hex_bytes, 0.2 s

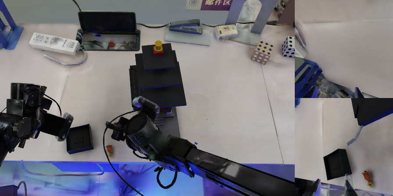R -87 702 294, -56 61 55, 71 71 -7, 26. L -325 698 338, -24 82 53, -37 43 -82, 42. Camera 862, -1 88 48, 100 1 0

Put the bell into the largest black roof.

85881D78C8DE83D8AEB299337CC8167FF86392482C
